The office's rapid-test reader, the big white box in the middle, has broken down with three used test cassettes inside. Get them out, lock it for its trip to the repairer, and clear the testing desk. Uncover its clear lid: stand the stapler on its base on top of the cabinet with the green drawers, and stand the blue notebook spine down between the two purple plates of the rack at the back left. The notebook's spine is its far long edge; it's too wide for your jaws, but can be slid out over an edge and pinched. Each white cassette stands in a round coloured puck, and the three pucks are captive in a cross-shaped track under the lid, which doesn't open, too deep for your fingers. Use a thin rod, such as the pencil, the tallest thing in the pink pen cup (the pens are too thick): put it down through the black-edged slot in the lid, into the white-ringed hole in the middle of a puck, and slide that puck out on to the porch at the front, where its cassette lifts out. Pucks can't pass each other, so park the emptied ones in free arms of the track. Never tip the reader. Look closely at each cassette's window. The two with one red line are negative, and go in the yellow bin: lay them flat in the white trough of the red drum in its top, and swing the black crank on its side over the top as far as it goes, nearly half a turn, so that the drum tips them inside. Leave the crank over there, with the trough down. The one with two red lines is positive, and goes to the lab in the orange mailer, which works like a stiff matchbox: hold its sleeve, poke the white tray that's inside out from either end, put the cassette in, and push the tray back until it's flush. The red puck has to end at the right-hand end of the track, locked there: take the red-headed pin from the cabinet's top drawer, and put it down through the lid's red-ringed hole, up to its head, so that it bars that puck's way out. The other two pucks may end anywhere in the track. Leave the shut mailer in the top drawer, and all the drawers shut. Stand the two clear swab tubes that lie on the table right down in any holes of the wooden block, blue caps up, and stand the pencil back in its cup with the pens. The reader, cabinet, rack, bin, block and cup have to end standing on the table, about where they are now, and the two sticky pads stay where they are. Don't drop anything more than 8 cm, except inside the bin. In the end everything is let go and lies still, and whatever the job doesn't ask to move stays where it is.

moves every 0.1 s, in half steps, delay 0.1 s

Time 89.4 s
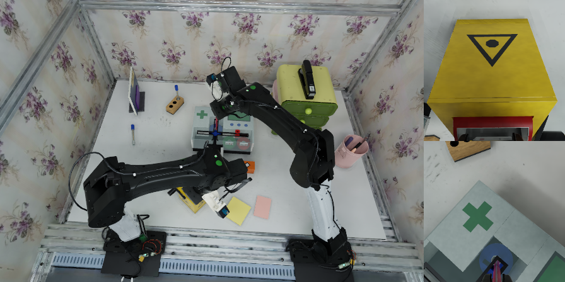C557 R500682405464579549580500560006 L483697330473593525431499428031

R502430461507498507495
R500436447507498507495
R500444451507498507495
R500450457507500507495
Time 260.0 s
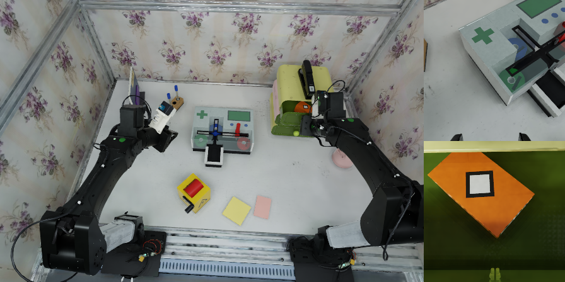C557 R583683388504577563600501492045 L465679375550561562578499438040

R506462580522498498500
R507464574520498496500
R506466560520498496500
R506466548518498496500
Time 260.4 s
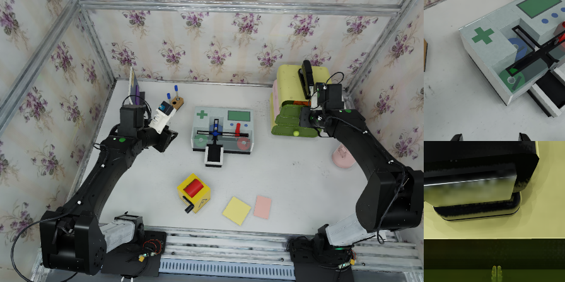C557 R584682395504576565600501492045 L465679375550561562578499438040

R504468540518498496500
R504470538518500496500
R505472536516500497500
R505472536516500497500
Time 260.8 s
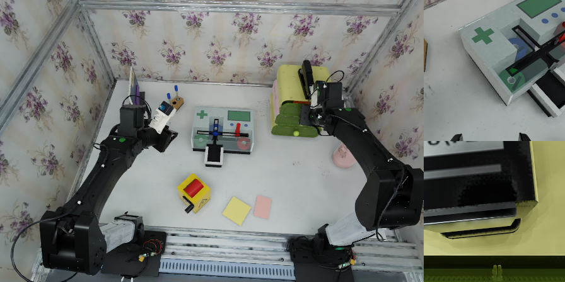C557 R584681396504575566600502493045 L465679375550561562578499438040

R504474532516500497500
R503478524512500498500
R503486516507500496500
R504492507
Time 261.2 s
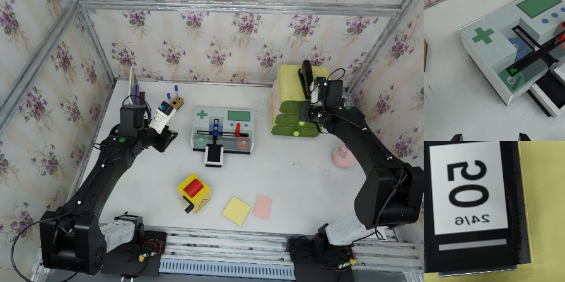C557 R584679400504572569600501493045 L465679375550561562578499438040

R504494507
R501494506
R501494506
R501494506
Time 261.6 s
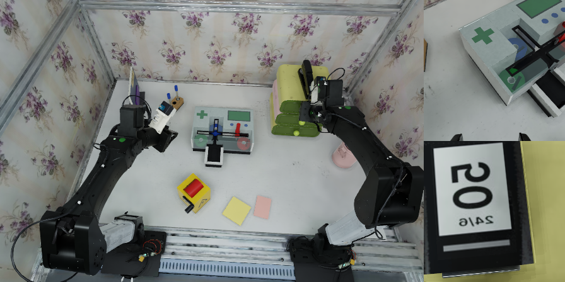C557 R584679400504572569600501493045 L465679375550561562578499438040

R501494504
R501494504
R500494502
R500496502
R500496502
R500496502
R500496502
R500496502
R500496502
R500496502
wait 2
